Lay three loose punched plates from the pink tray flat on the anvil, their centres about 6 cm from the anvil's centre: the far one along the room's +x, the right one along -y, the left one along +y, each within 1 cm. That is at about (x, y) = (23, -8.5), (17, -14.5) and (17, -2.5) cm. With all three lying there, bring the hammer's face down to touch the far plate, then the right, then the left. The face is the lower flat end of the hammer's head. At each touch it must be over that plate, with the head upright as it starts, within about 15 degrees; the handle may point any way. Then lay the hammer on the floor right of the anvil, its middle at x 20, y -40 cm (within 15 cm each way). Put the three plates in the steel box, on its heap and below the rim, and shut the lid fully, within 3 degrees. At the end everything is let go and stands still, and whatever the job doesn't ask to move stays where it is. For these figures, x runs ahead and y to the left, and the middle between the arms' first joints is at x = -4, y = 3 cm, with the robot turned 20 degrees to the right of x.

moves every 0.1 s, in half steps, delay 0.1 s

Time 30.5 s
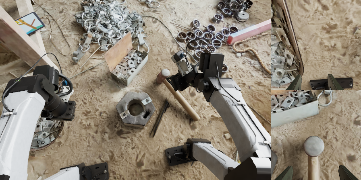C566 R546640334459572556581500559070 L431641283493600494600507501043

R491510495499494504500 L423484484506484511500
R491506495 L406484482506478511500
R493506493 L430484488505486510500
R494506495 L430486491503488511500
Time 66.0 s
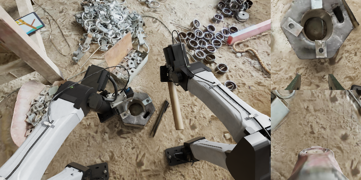C566 R545641341505584555600492504043 L483640292528596509545495411046

R491454581517480520490 L519504506493490529500
R502458596518480522490 L530504506490492532500
R494450578517482520490 L517504508496490523500
R494456573519480520490 L512512511498490523500
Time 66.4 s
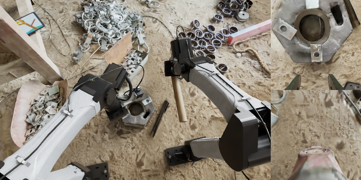C566 R551646349505585553600492504043 L488641291516599502547495412046

R493462577521480522490 L512518508496492526500
R496470585522480523490 L519526506494494527500
R494466570519482520490 L510520507497494521500
R483468558519480520490 L502516510502494515500
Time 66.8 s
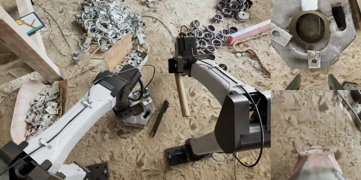C566 R556652355504585553600492504043 L491645291505600497549495413046

R470464554522480520490 L496516510505494510500
R466466550524480521490 L496518507505496507500
R466476537517480520490 L496520504503498506500
R470482527514482521490 L494524500502500507500
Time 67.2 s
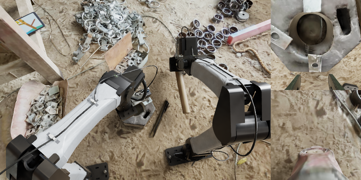C566 R556653360503582557600492505043 L492646292504600499551497414046

R473486521511482521490 L493524496500500508500
R473484521511482521490 L493524496500500508500
R471482523512482519490 L493524496499500507500
R469478526512482519490 L491524498499500507500
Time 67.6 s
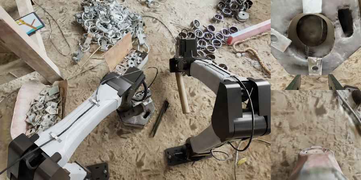C566 R558657360503582557600492505043 L492648292503600499551497414046

R469478526512482519490 L491524498500500506500
R469472523514482521490 L491520498500500506500
R469468523514482521490 L491516495499500507500
R468464520514482521490 L491512498500500506500
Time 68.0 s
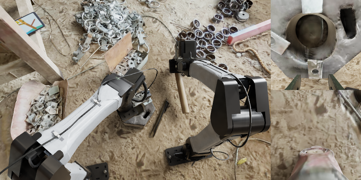C566 R558659361503582556600492506043 L492649292503600499551497414046

R467462521514482521490 L491512498500500506500
R467462521514484521490 L491512498500500506500
R467460521514484521490 L491512498500500506500
R468462520512484519490 L494510497
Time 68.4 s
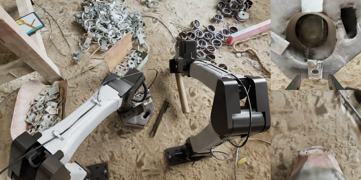C566 R558658362501582558600494506043 L491650292503600499551498414046

R468466514509486517490 L496506499
R471466514508488515490 L499504499
R474468514508490512490
R479468514509492511490
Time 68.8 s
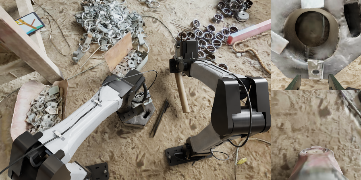C566 R556658362496582558599498510043 L491651292501600499551499414046

R485468514509494508490
R491468513509498505490
R496472513509498502490
R499480510
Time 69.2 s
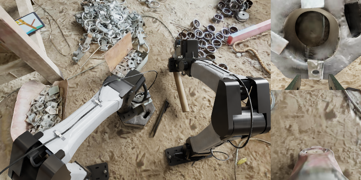C566 R554655363492580560599501512043 L491651292501600499551499414046

R502494504
R503504500
R503508497
R501508499
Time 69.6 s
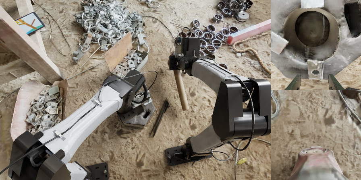C566 R554654364492579561599501512043 L491651292501600499551499414046

R500506497
R500506497
R500506497
R500506497
R500506497
R500506497
R500518497 L500506500
R500526497 L500510500
R501534496 L500512500499502501500
R501542487491500498490 L500508500
R502552480487500499490 L500508500
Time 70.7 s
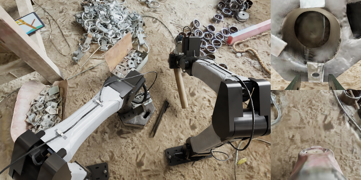C566 R554652366491575565599500513043 L491652292501600499551499414046

R500560479487502499490 L500508500
R500566479487502499490 L500508500
R502568477484502499490 L499506499
R502572474483502498490 L499506499
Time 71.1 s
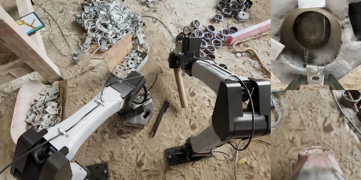C566 R554652367491574567599500513043 L491654292501600499550499414046

R503574473483500498490 L500506500
R503568473483502498490 L500504500
R502564474483502498490 L500504500
R502560474484502499490 L500504500
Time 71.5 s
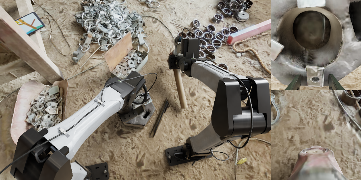C566 R554654367491575566599500513043 L491654292501600499550499414046

R502558474484502499490 L500504500
R502558474484502499490 L500504500
R502558474483502498490 L500504500
R502554477486500498490 L500504500
R501536484490500499490 L500504500
